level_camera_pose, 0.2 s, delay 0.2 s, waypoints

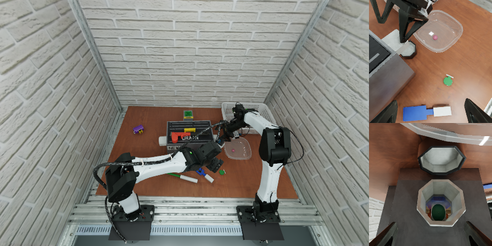R 222 746 551, -67 75 2, 0 3 -100, 85. L 159 688 364, 52 71 48, 68 -1 -73, 84. Camera 865, 1 76 65, 100 -2 0
R555687388433575502500503400085 L540672341552571548568499427084

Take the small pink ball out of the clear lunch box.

R567696380459591499511504401085 L540672341551572547568499427085
